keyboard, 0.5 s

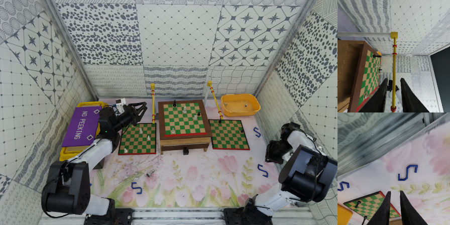R 514 803 350, 1 100 4, -45 4 -89, 17. L -112 591 515, 71 0 70, 0 -100 0, 25. Camera 879, 1 78 63, 100 -1 0

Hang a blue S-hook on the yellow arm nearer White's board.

-
